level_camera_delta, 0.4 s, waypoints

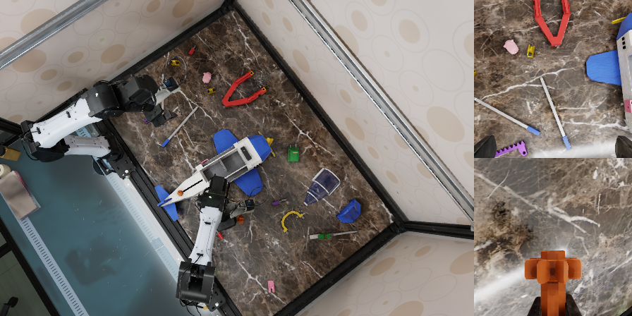R -21 1265 -38, 32 91 -27, 25 -36 -90, 16. L -228 1055 342, 46 85 25, 47 0 -88, 92. Camera 1346, 0 99 15, 100 0 0

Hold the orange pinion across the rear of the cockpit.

R482551525550508455484 L500500500500500500500
